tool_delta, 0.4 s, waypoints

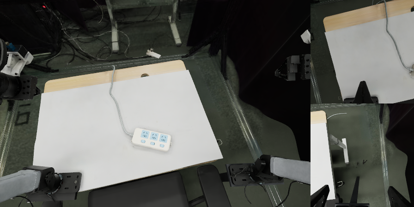R 438 394 318, -2 88 47, 100 0 3, 95. L -377 426 266, 0 92 40, 100 1 -3, 0. Camera 708, 0 89 46, 100 0 0

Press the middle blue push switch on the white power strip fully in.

L476547512503494494500
